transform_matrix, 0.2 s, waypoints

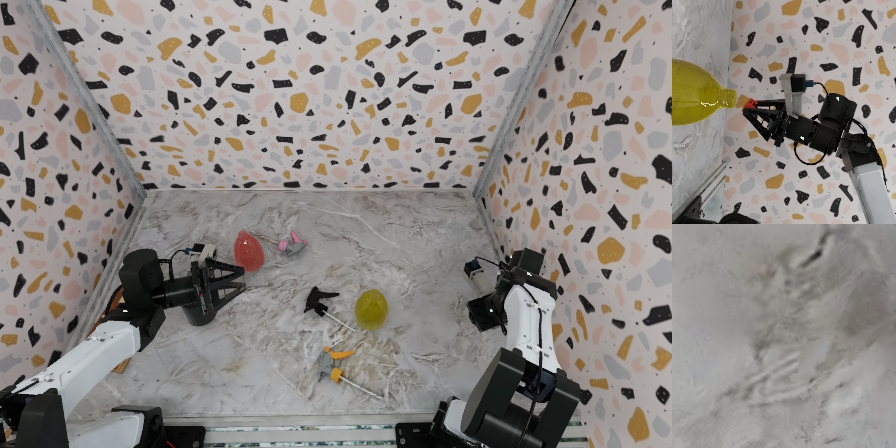R 238 -418 99, 27 -1 -96, 29 -95 9, 36. L 270 129 219, 30 -95 -12, 9 -10 99, 53. Camera -129 -60 874, 65 -2 -76, -2 -100 1
right matrix: 0.918 0.291 0.270 0.238 0.305 -0.952 -0.010 -0.418 0.255 0.091 -0.963 0.099; gripper: 0.036
left matrix: 0.949 0.090 0.301 0.270 0.309 -0.097 -0.946 0.129 -0.056 0.991 -0.120 0.219; gripper: 0.053

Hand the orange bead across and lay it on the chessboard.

right matrix: 0.720 0.330 0.611 0.257 0.266 -0.944 0.196 -0.332 0.642 0.022 -0.767 0.136; gripper: 0.000
left matrix: 1.000 0.005 0.029 0.263 0.029 0.001 -1.000 0.072 -0.005 1.000 0.001 0.234
